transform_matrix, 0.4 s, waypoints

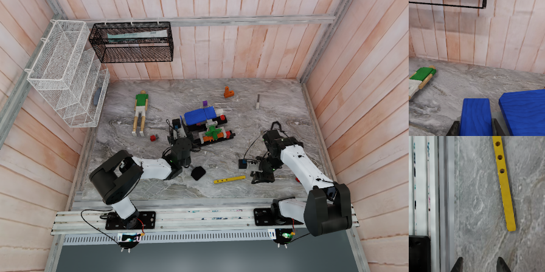R 139 -205 82, -17 42 -89, 98 -3 -20, 31. L 366 100 166, 99 14 -8, 14 -99 7, 28. Camera -148 -5 966, 49 0 -87, -2 -100 -1
right matrix: 0.110 0.979 -0.170 0.139 0.908 -0.029 0.418 -0.205 0.404 -0.200 -0.892 0.082; gripper: 0.031
left matrix: 0.071 0.143 0.987 0.366 0.077 -0.988 0.137 0.100 0.995 0.067 -0.081 0.166; gripper: 0.028

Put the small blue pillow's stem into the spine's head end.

right matrix: -0.063 0.991 -0.119 0.169 0.648 0.132 0.750 -0.196 0.759 -0.030 -0.651 0.056; gripper: 0.030
left matrix: 0.080 0.236 0.969 0.369 0.089 -0.969 0.229 0.098 0.993 0.068 -0.098 0.164; gripper: 0.000
